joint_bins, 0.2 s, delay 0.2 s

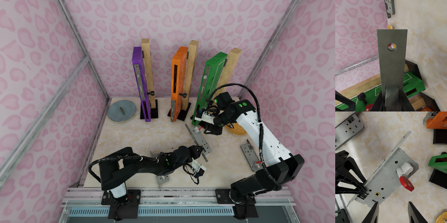R joints 19 88 93 -79 -18 -49, 279 -151 242, 14 39 -91, 94 -34 0, 38. L joints -67 97 43 37 -10 105, 211 -123 148, 52 -80 -30, 9 40 -91, 20. Camera -111 59 883, 63 0 -78, -1 -100 0

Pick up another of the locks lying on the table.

129 135 137 132 127 87 104 128 129 128 127 128 128 0
